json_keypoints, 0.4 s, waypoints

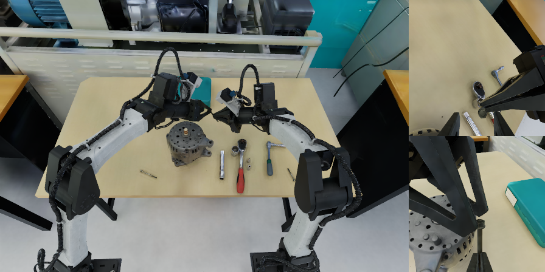R 448 -113 200, 34 85 -41, 93 -35 6, 3. L 454 -72 228, 39 -77 -51, -61 -63 48, 33. Camera -82 -37 844, 57 -4 -82, -4 -100 2
{"right": {"points": [406.5, -214.6, 249.4, 436.8, -109.2, 199.5, 458.3, -117.2, 200.8]}, "left": {"points": [406.8, 20.6, 289.0, 437.5, -88.2, 240.9, 469.7, -55.1, 215.4]}}

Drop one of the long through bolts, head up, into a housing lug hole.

{"right": {"points": [406.5, -214.6, 249.4, 438.2, -109.7, 199.6, 456.9, -116.7, 200.7]}, "left": {"points": [406.2, 17.4, 294.0, 435.0, -93.0, 248.9, 467.6, -62.1, 223.4]}}
